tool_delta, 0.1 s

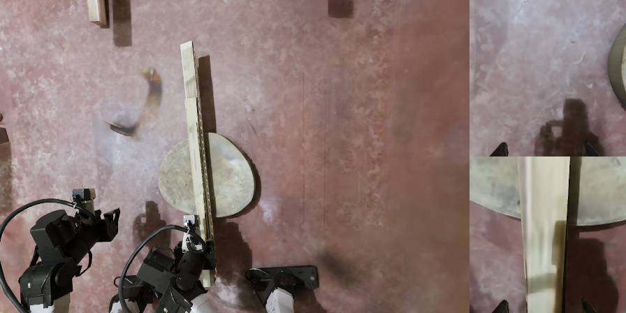R -205 775 -277, -2 98 19, 100 0 9, 48. L -462 733 -196, -4 95 32, 100 1 9, 51. Camera 903, -14 99 -5, 99 14 0

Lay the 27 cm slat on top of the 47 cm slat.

R502502484506504501501 L500500500500500500501
